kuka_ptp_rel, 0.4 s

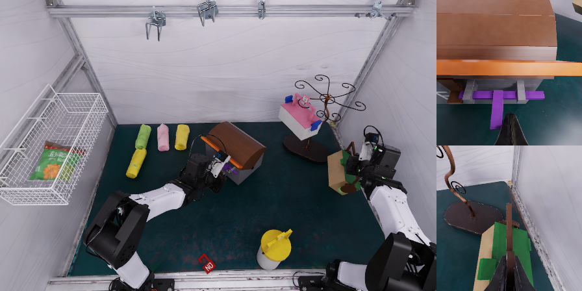R joints -23 73 52 -12 -5 -6, 372 -447 203, 81 -25 -54, -27 -96 3, 9. L joints -32 95 50 13 15 7, 369 30 123, 57 -65 -51, -74 -67 2, 0. Camera -133 63 875, 65 -1 -76, -2 -100 0

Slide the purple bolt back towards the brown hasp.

R: PTP_REL {A1 0.29, A2 1.04, A3 -6.37, A4 5.94, A5 0.64, A6 0.22}
R: GRIP(0.0)
L: PTP_REL {A1 2.43, A2 1.00, A3 0.99, A4 -0.18, A5 1.54, A6 0.87}
